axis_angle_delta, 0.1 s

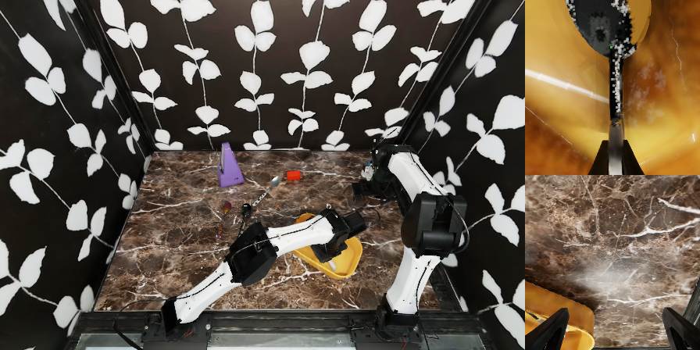R 380 -325 124, -1 0 -100, -2 -100 0, 92. L 217 -167 33, 5 -12 -99, 44 -89 13, 12. Camera -117 60 877, 63 0 -77, 0 -100 1

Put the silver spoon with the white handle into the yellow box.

right position: 0.0 0.0 0.0
left position: -0.3 -0.3 -0.5; rotation: -0.91 -0.37 0.19 0.3; gripper: 0.7
